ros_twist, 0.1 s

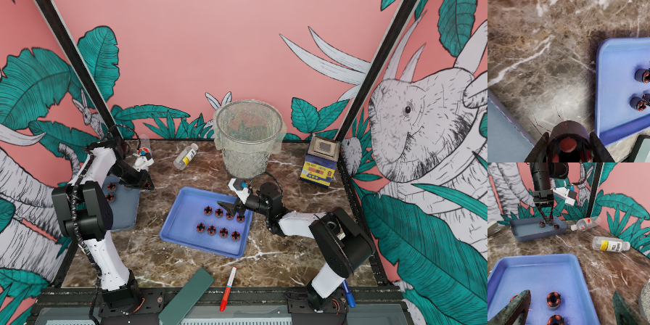R 321 10 168, 42 89 -16, 91 -42 6, 80. L 377 322 118, 6 -37 -93, -27 -90 35, 35. Camera -125 -23 900, 63 -4 -77, -1 -100 4

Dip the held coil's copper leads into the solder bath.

right_twist: {linear: {x: 0.000, y: 0.000, z: 0.000}, angular: {x: 0.00, y: 0.00, z: 0.00}}
right_gripper: {position: 0.080}
left_twist: {linear: {x: -0.022, y: -0.136, z: 0.048}, angular: {x: -0.29, y: 0.14, z: 0.03}}
left_gripper: {position: 0.022}
